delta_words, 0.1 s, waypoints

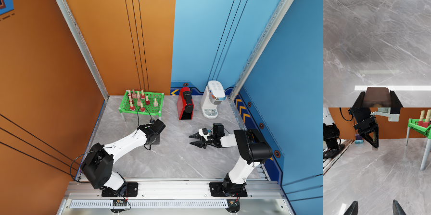R 187 796 388, -100 8 1, 1 3 100, 43. L -69 796 389, -3 93 37, 100 4 -3, 30. Camera 892, 0 77 64, 100 1 0

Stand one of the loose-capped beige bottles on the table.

R right 0 tipaway 1 close 1 L right 4 down 24 away 6 tipaway 3 ccw 3 tipright 2 close 30
